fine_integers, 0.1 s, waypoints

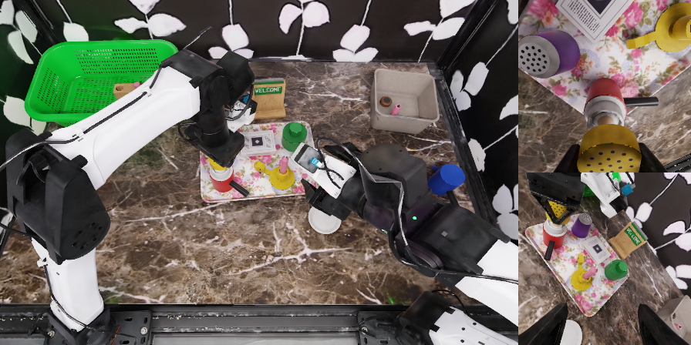R 262 -114 220, 71 44 -55, 69 -56 45, 65. L 334 75 130, 2 -2 -100, -63 -78 0, 49. Camera -3 -2 719, 45 -1 -89, 0 -100 1
26158,-11444,21959,23312,14688,14853,6528,33417,7530,12955,29489,-10374,465,4864

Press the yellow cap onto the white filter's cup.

26115,-11381,21953,23294,14726,14922,6620,33529,7738,11241,29622,-10333,-25,3606
